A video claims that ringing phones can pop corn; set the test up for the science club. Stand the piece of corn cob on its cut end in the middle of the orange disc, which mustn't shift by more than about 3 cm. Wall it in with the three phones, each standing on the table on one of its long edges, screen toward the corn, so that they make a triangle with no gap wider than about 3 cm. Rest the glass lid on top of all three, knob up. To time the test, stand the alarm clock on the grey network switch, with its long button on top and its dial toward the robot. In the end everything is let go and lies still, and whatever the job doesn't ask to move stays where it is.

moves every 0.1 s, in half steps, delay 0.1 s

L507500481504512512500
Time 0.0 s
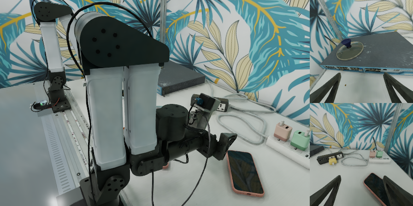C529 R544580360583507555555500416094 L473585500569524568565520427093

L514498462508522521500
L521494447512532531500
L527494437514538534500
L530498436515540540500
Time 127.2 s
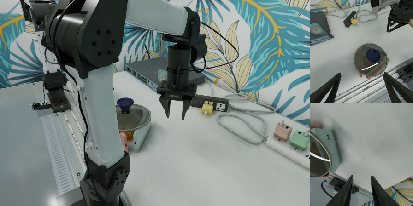C529 R514579369502600500596499471039 L460562397570570512516501401093

hold
hold
hold
hold
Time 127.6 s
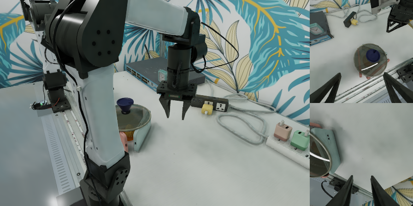C529 R514579369502600500596499471039 L460562397570570512516501401093

hold
hold
hold
hold
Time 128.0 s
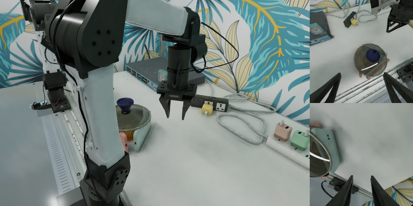C529 R514579369502600500596499471039 L460562397570570512516501401093

hold
hold
hold
hold
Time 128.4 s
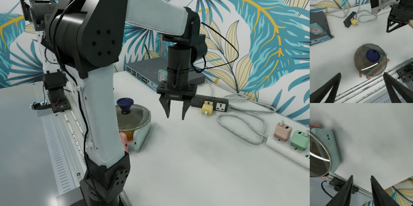C529 R514579369502600500596499471039 L460562397570570512516501401093

done
